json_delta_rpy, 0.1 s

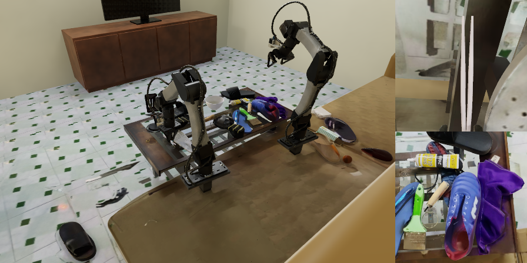R 287 -321 318, 49 2 -87, 1 -100 -1, 93. L 307 313 18, -1 0 -100, 21 -98 0, 19. Camera -754 717 826, 73 -39 -56, -47 -88 -1

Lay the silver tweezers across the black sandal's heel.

{"left": {"position": {"x": 0.1, "y": 0.0, "z": -1.7}, "grip": 0.20}}
